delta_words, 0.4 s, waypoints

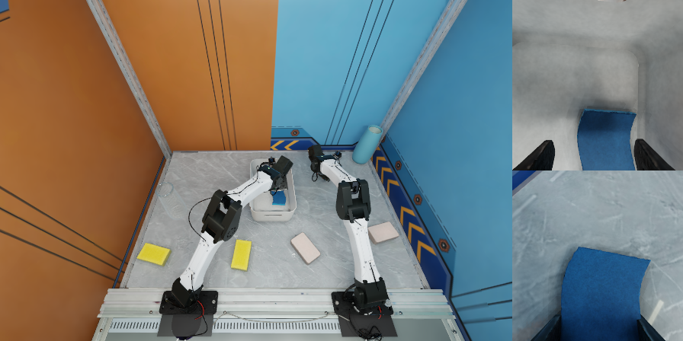R 372 868 700, 55 73 41, 59 0 -81, 55. L 79 819 585, 9 86 50, 99 -13 5, 67. Camera 881, -1 77 64, 100 1 0

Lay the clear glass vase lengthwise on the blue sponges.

R left 11 up 19 near 8 ccw 1 tipleft 1 close 20 L left 17 up 98 near 7 tipaway 7 cw 6 tipleft 9
